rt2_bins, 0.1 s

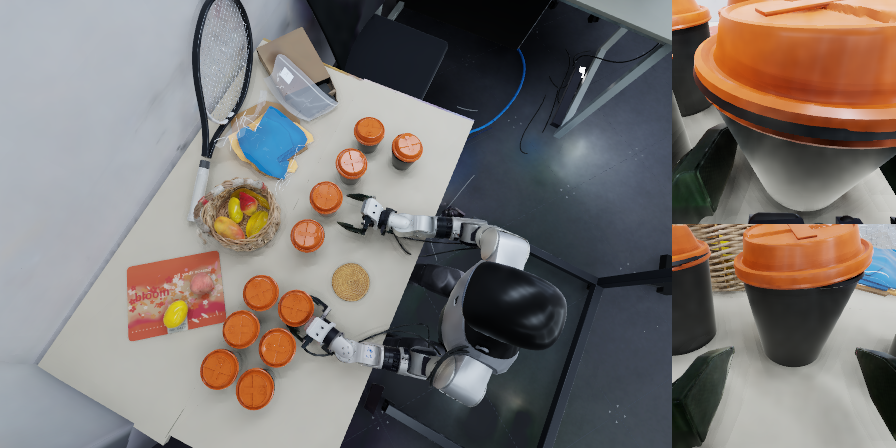R 370 -153 40, 98 8 -18, 8 -100 0, 81. L 376 153 34, 96 -23 -18, -23 -97 0, 81. Camera 277 126 955, 11 -24 -96, -91 -41 0

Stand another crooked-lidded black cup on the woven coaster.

0 138 129 127 128 128 128 0 125 129 128 128 128 128 0
